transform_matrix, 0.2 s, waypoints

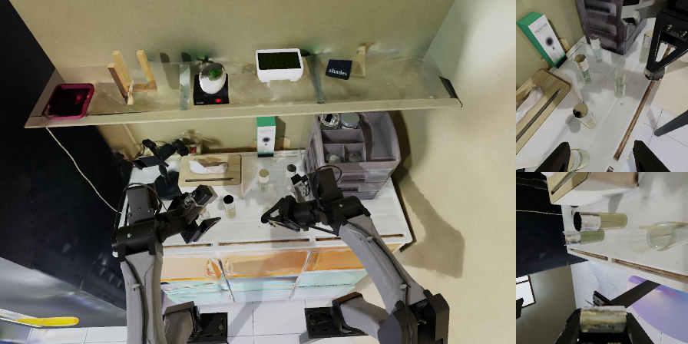R 245 -25 162, 19 77 -61, -5 -62 -78, 37. L 243 139 225, 50 -67 -55, -84 -53 -11, 57. Camera -86 33 903, 55 -3 -84, -5 -100 0
right matrix: 0.981 -0.051 0.190 0.245 -0.180 -0.618 0.766 -0.025 0.078 -0.785 -0.615 0.162; gripper: 0.037
left matrix: 0.214 -0.839 0.500 0.243 -0.516 -0.532 -0.671 0.139 0.829 -0.114 -0.547 0.225; gripper: 0.057

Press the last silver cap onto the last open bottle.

right matrix: 0.988 0.129 0.079 0.254 -0.018 -0.422 0.906 0.026 0.150 -0.897 -0.415 0.201; gripper: 0.000
left matrix: 0.216 -0.838 0.502 0.244 -0.515 -0.534 -0.671 0.138 0.830 -0.113 -0.546 0.224; gripper: 0.058
